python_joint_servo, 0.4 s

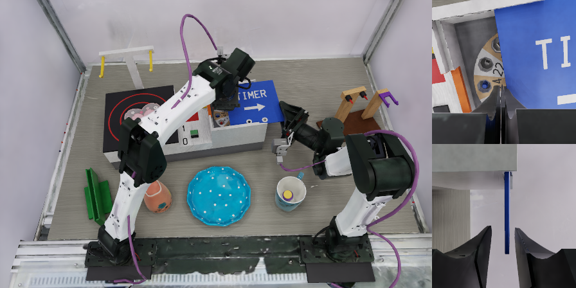R joints 5 99 24 71 -45 -90, 395 -176 150, 64 76 -3, 4 0 100, 25. L joints -43 128 127 -62 -21 -34, 407 -4 159, 56 -2 -83, -5 -100 -1, 0. Camera -193 7 938, 51 2 -86, -1 -100 -3
right.servo_j([0.082, 1.726, 0.427, 1.242, -0.777, -1.577])
right.gripper.move(0.025)
left.servo_j([-0.742, 2.233, 2.220, -1.089, -0.369, -0.592])
left.gripper.move(0.000)

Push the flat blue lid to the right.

right.servo_j([0.122, 1.766, 0.498, 1.220, -0.735, -1.585])
right.gripper.move(0.024)
